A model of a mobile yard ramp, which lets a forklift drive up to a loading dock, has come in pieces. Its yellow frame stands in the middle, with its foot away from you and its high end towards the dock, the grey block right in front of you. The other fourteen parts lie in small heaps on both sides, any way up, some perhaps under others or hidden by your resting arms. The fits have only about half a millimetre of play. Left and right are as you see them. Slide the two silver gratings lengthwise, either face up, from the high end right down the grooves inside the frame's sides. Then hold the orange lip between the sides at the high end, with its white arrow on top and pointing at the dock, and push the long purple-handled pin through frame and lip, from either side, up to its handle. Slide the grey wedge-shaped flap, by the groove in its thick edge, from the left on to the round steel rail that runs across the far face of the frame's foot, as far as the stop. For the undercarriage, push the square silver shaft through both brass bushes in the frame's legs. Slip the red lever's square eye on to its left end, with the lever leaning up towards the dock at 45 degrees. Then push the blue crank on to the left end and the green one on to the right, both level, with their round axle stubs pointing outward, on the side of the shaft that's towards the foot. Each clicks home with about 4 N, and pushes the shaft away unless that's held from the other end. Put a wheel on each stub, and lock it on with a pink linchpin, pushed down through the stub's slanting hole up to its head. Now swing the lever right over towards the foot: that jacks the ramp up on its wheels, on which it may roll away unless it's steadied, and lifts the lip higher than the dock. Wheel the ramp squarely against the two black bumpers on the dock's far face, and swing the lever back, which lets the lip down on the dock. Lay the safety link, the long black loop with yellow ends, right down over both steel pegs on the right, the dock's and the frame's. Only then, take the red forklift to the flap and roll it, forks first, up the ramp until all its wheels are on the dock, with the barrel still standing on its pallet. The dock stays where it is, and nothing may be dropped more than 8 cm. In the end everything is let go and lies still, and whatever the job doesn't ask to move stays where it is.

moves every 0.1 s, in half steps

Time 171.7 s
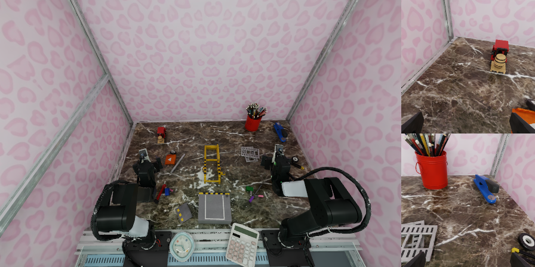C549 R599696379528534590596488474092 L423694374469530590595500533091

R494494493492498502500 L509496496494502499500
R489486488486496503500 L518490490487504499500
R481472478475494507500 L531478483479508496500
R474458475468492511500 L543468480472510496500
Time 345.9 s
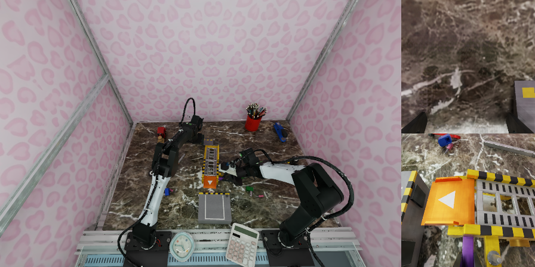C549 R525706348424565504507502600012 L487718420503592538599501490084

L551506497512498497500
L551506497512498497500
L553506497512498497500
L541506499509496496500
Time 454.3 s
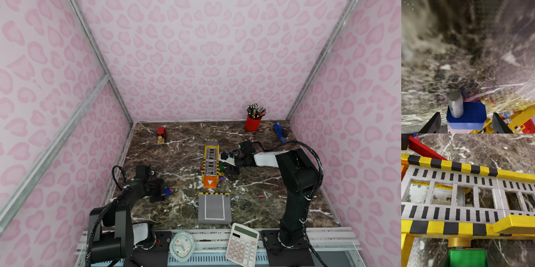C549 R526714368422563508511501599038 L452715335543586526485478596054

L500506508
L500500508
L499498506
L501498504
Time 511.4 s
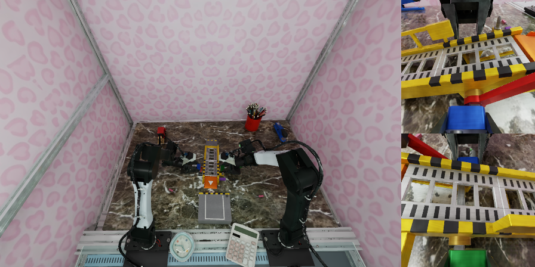C549 R527714368424564506509502600038 L494713370594534492491500400038

R466488485505496513490 L529494481498516492490
R466488487505492511490 L528494480498510492490
R468488486505488511490 L528494480498506492490
R468488486503488512490 L528494480496506493490
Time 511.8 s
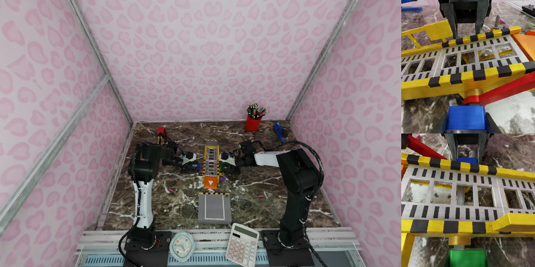C549 R527714368423564507510501599038 L494713370594534491490501401038

R466488487503488512490 L528494480496506493490
R466488487503488512490 L529494481496506493490
R468488486503488512490 L528494480496508493490
R466488487503488512490 L528494480498508492490
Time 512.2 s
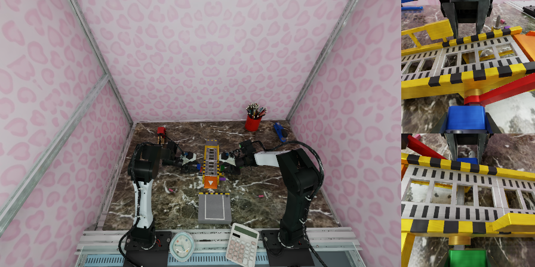C549 R527714368423564507510501599038 L494713370594534491491500400038

R466488487503490512490 L528494480498508492490
R468488486503490512490 L528494480498508492490
R468488486503490512490 L528494480498508492490
R466488487503488512490 L528494480498508492490
R468488486503488512490 L528494480498508492490
R466488487503488512490 L528494480498508492490
R466488487503490512490 L528494480498508492490
R466488487503490512490 L528494480498508492490
R468488486503490512490 L528494480498508492490
R468488486503488512490 L528494480498508492490
R467486489505488513490 L528492480496508493490
R467484489509488514490 L529490481492506492490
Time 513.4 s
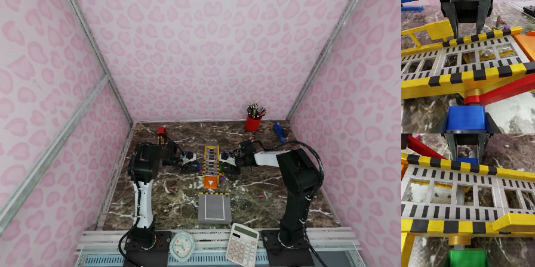C549 R527714368423564507510501599038 L494713370594534491491500400038

R467484489512488516490 L529490481490506492490
R467484489514488515490 L529490481488506492490
R467484489516488515490 L529490481490508492490
R467484489516488515490 L529490481492508492490
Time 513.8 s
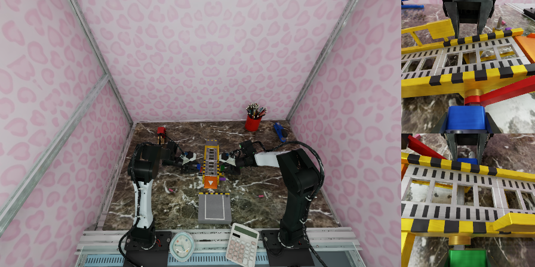C549 R527714368423563508510500600038 L494713370594534491492497400038

R467484489513488514490 L529490483498508492490
R467484489509488512490 L529490483502508491490
R467484489505488513490 L529490483506508490490
R467484489501488514490 L529490481510508490490
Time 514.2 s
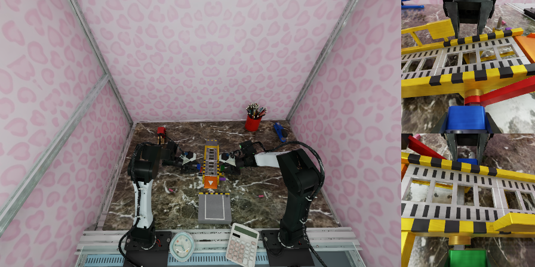C549 R527714368423563508510499600038 L494713370594534492492498400038

R467484489497488513490 L531488481512508489490
R467484489493488514490 L529488481512508491490
R467486489491488514490 L529488481508508492490
R467486489491488516490 L529488481507510492490
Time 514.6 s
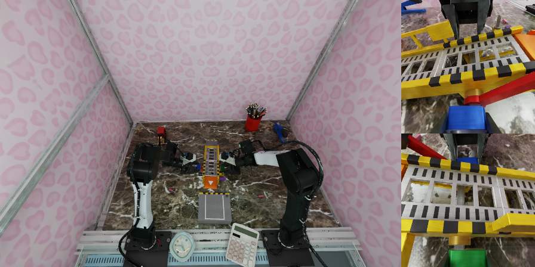C549 R527714368423564505509503600038 L494713370594533494493503400038

R467484489495488515490 L529490481500510492490
R467484489498490517490 L529490481498510492490
R467484489501490516490 L529490481494510493490
R467484489505490515490 L529490483492510493490
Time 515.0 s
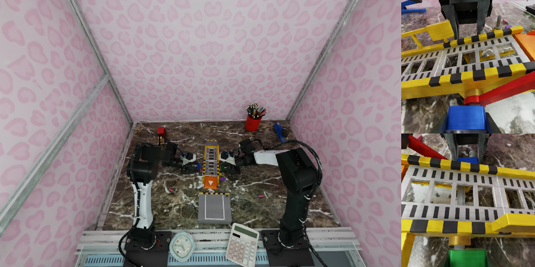C549 R527714368423564504509504600038 L494713370594533494493502400038

R467484489510490516490 L529490483494510493490
R467484489514490515490 L529490483496510493490
R467484489514490515490 L529490483496510491490
R467484489511490514490 L529490483496510491490
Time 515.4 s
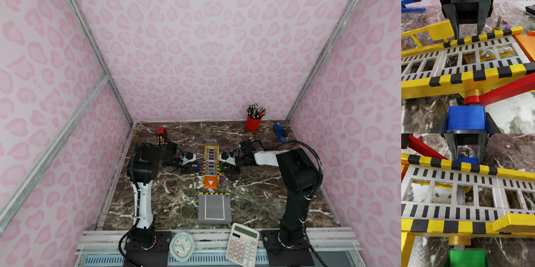C549 R527714368423563506509502600038 L494712370594534494493502400038

R467484489509490514490 L529490483496510493490
R467484489507490515490 L529490483496510493490
R467484489507490515490 L529490483496510491490
R467484489507490515490 L529490483496510491490
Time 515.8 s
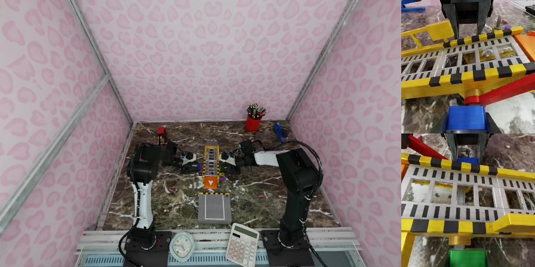C549 R527714368423563506509502600038 L494712370594534493493501400038

R467484489507490515490 L529490483496510491490
R467484489507490515490 L529490483496510491490
R467484489507490515490 L529490483496510491490
R467484489507490513490 L529490483496510491490
R467484489507490515490 L529490483496510491490
R467484489507490515490 L529490483496510491490
R467484489507490515490 L529490483496510491490
R467484489507490515490 L529490483496510491490
R467484489507490515490 L529490483496510491490
R467484489507490515490 L529490483496510491490
R467484489507490515490 L529490483496510491490
R477488491506494509490 L518494490499506494490
R489494494503496505490 L507496496499502496490
R493498497500498502490 L502498498500502498490
R500502498500500500490 L498498500500500500490
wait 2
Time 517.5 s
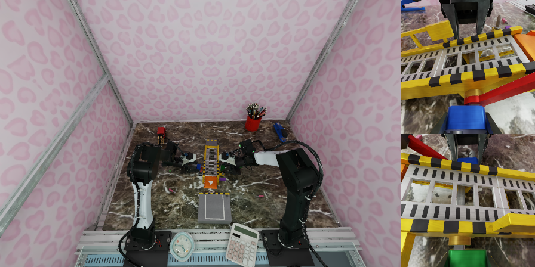C549 R527714368423563506509502600038 L494712370594534493492502400038

R500500498498500500514 L498498500500500500514
R500500498498500500513 L498498500500500500513
R500500498500500500510 L498498500500500500510
R506488509 L484498512
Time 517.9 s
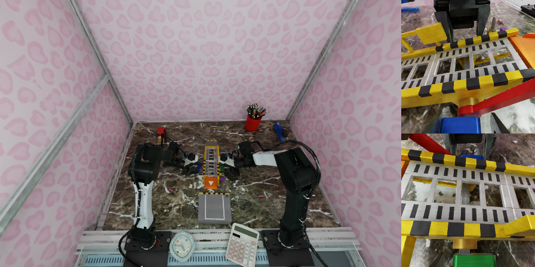C549 R526716366423564503507504600050 L497713368593535490489501401050

R506486511505502503500 L481498514502494500500
R505486511505502503500 L484498512
R505486511505502503500 L488498511
R502486508 L492498510
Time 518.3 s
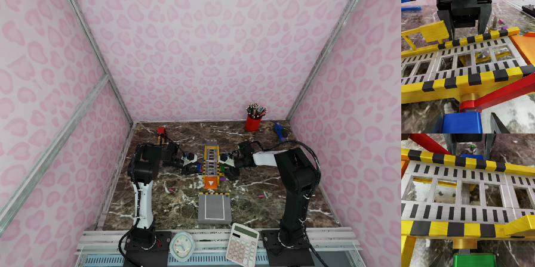C549 R526716366423564503508504600050 L495713368593535491490501400050

R508486508 L492496508
R511484506 L489496506
R519484504 L481494506
R525482501 L473492508
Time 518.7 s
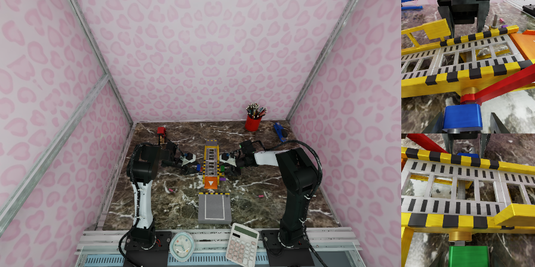C549 R528715367423564505509503600050 L493712369593535492491501400050

R536484496 L463490508
R543484491 L456490505
R545484488 L455494500
R540482487 L458500495496502499500
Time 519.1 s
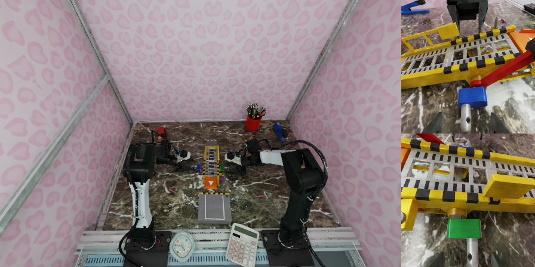C549 R535714368424564506510502599050 L486709372594535495492505400050

R525486484501496514500 L472510486492502500500
R514490481504496526500 L484514481490502500500
R506494480504494538475 L491516479492502500475
R503490487508494545475 L492518481492502500475
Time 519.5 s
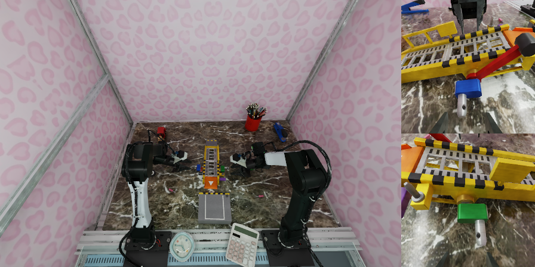C549 R540713365418557506510504599033 L483708370594534494492504400032

R499486494511494551461 L490520484492500500461
R498494490511494553474 L488522482490500500474
R492500490507494540490 L498524482490500500490
R489496496506494527500 L504524481490502500500
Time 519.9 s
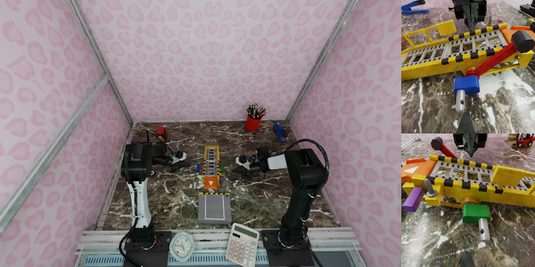C549 R540713364408539507509502600000 L481709370594534494492504400000

R482492504505496515500 L512526481490502500500
R480498502502498510500 L519526484490502502500
R475508499497498507500 L523528485492500502500
R470512494495498507500 L530528487492502502500
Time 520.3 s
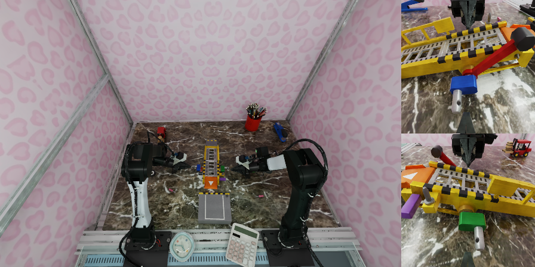C549 R538712365407535508508498600000 L482710368594534494492502400000

R472514494495498505500 L527522490494502501500
R476514495495498503500 L523516495
R479514498 L521516493
R479514498 L521516491494500499500
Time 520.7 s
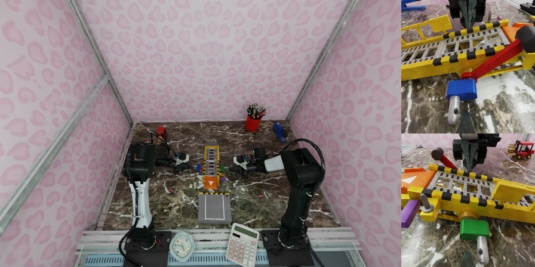C549 R535712365406534507507498600000 L485712368594535493492502400000

R479516498 L523514491
R479516498 L523512493
R485516499 L517510494
R491518498 L513508495
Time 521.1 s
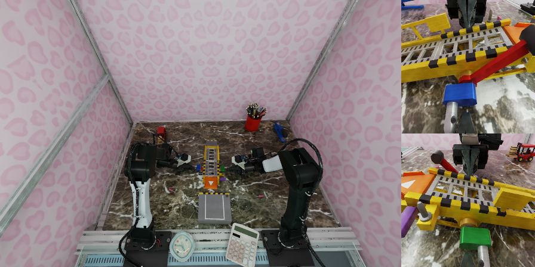C549 R533712365406533507506498600000 L487713368594534493492501400000

R496518499 L509504496
R497520497 L509504494
R497520497 L508506492
R497520497 L508506492
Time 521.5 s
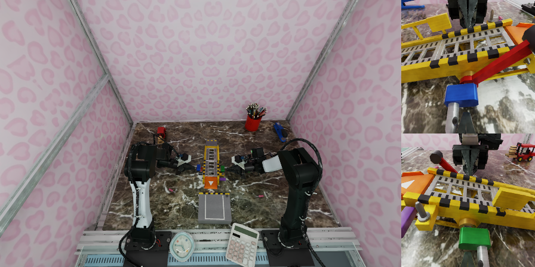C549 R533713365406533507507499600000 L488713368594534493492501400000

R497518497 L507504492
R498510498 L503502497
R500504500
hold
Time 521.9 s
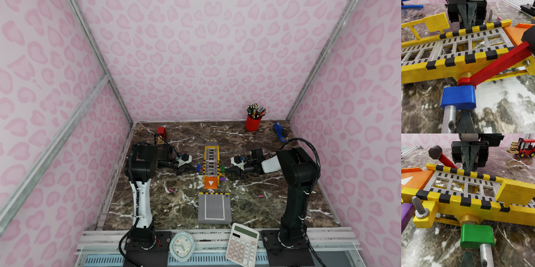C549 R532714364406534506507501600000 L488713367594534492492500400000

hold
hold
R496500501 L502502498500498500500
R492498502 L503502497500496502500
R490498502 L508500498
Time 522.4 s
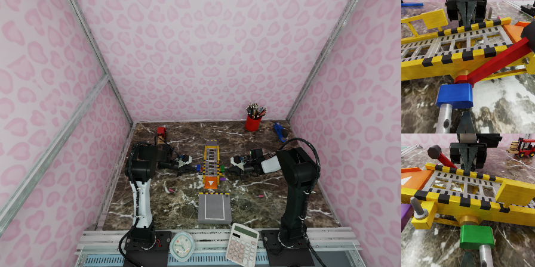C549 R532714365406534506507500600000 L489715366594534492493498400000

R490500502 L509494504
R492500502 L508486510508500500500
R494500501 L506486511508500500500
R494500501 L508488507506500501500
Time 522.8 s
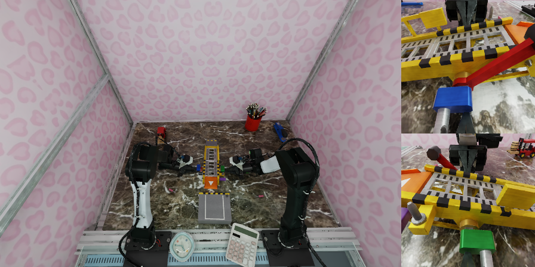C549 R531714365406534507507500600000 L490715366594534493493498400000

R492498500 L510486506
R489496498500498502500 L511486504
R487494497 L515484501506502499500
R483490496501494504500 L518482498505504497500
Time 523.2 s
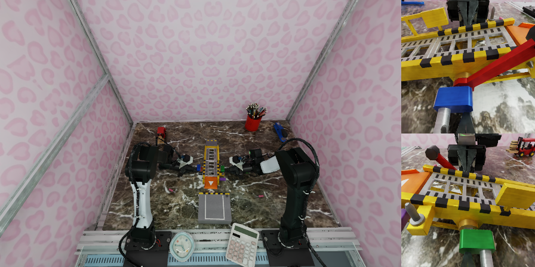C549 R531714365406534507508502600000 L490715366594534493494497400000

R480488494503492505500 L520478498507506494500
R478484493504490507500 L523476495507508492500
R476480491504488509500 L525474493506510490500
R480482492502488508500 L523474493507508492500
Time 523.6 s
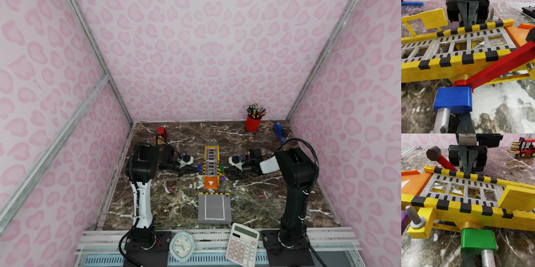C549 R530714364406534506507501600000 L490715366594534493494497400000

R482482494502490508500 L521474495507508492500
R482482494502490508500 L521474495507508492500
R482482492502490508500 L521474495507508492500
R482482492504490507500 L521474495507508492500
R482482492504490507500 L521474495507508492500
R482482494504490507500 L521474495507508492500
R482482492504490507500 L520476498507506492500
R480482492504490507500 L520476498507506492500
